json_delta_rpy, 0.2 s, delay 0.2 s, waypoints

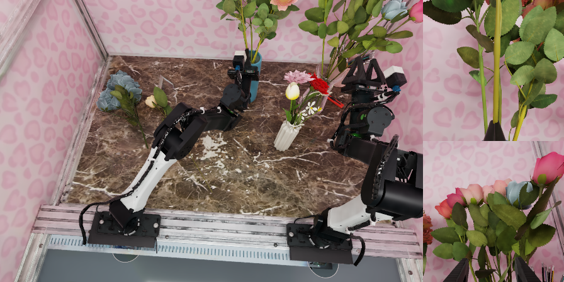R 427 -372 334, 89 -3 45, 10 -97 -24, 47. L 539 -49 248, 91 -9 41, -18 -96 19, 0. Camera -122 28 871, 46 3 -89, 6 -100 0

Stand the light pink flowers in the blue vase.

{"right": {"position": {"x": -0.2, "y": -0.2, "z": -0.5}, "rotation": {"roll": 0.0, "pitch": -0.7, "yaw": -0.1}}, "left": {"position": {"x": 1.0, "y": -0.2, "z": -2.7}, "rotation": {"roll": 1.0, "pitch": 1.1, "yaw": 0.2}}}
